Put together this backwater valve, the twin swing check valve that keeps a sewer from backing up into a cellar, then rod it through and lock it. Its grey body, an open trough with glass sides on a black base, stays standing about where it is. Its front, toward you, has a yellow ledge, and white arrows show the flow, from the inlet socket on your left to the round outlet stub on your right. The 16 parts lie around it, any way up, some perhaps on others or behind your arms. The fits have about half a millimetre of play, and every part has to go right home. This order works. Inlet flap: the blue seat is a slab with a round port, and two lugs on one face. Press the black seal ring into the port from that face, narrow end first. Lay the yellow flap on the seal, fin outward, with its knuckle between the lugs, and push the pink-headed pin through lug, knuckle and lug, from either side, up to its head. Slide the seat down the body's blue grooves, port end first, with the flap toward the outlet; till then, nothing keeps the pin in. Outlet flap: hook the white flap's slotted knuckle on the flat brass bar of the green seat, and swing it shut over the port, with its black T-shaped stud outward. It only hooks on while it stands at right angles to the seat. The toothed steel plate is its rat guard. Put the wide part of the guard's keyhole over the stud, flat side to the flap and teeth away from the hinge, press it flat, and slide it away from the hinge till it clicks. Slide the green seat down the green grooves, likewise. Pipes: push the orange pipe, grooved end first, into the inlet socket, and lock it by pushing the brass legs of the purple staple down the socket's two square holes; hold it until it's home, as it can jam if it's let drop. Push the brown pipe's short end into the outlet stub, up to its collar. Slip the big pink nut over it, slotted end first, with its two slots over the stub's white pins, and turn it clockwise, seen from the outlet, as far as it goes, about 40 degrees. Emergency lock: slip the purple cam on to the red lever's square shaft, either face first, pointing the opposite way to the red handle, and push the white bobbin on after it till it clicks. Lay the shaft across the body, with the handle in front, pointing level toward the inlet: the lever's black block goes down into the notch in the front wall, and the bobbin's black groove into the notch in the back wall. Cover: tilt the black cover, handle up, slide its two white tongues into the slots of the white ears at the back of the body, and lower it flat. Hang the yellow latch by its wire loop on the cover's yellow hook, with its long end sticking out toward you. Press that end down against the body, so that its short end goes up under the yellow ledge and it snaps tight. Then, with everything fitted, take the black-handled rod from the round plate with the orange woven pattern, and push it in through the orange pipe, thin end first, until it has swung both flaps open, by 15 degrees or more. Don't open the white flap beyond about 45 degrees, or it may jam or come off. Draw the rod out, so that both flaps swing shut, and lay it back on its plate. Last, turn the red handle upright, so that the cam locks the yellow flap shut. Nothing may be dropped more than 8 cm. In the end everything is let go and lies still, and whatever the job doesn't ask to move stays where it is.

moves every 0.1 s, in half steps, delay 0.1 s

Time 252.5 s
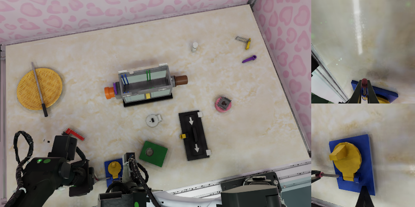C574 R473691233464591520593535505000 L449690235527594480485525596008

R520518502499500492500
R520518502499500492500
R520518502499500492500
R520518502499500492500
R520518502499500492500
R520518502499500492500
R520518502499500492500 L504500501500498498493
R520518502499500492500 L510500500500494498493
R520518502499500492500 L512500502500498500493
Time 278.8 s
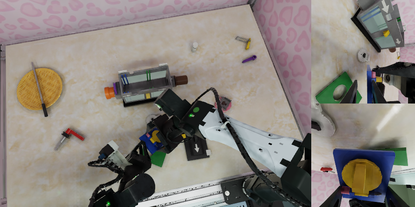C574 R499675265445578470559511420065 L491671267516552584552424538022

L514494513499504494500
L515492509497504493500
L513492506497504493500
L513492506497504493500
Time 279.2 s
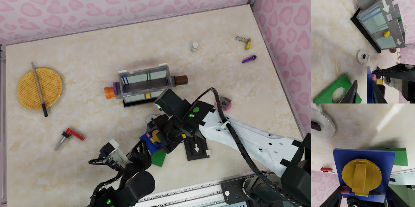C574 R499675265445578471559511420065 L491672268516552584552424537022

L511494504499504494500
L511494504499502494500
L508496501
L506496501
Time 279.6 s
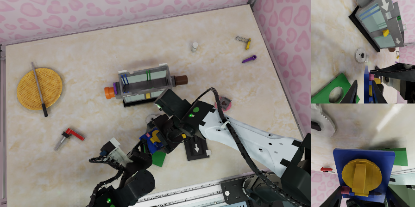C574 R499675265445578471559511420065 L492671269518552583551423537022

hold
hold
hold
L500500502500500500478
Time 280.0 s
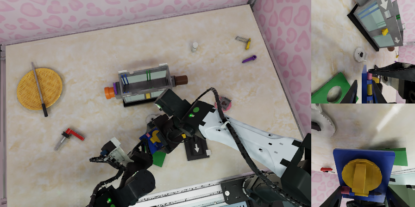C574 R499675265445578470559511420065 L493671269519552583551423537022

L500500502500500500478
L500500500500500500493
L500500500500500500495
L500500500500500500495
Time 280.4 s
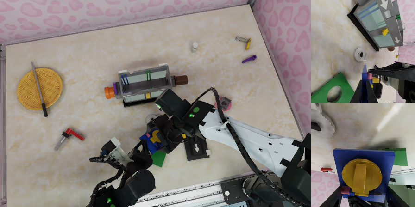C574 R499675265445578471559511420065 L493671269519552583551422537006

L500500500500500500495
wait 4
R498500500500500500514
R498500500500500502510
R500500500500500502507
hold
